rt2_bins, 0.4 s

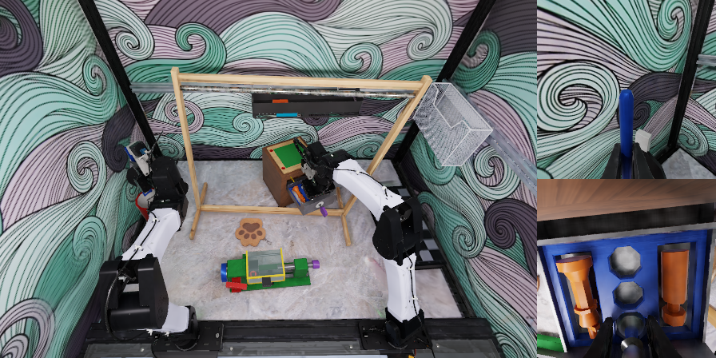R 429 -96 145, 26 9 -96, 34 -94 1, 28. L 400 466 344, 56 83 1, 83 -56 0, 9. Camera -128 68 888, 65 0 -76, -1 -100 0

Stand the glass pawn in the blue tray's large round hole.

0 128 128 129 128 128 128 178 128 128 128 128 128 128 255
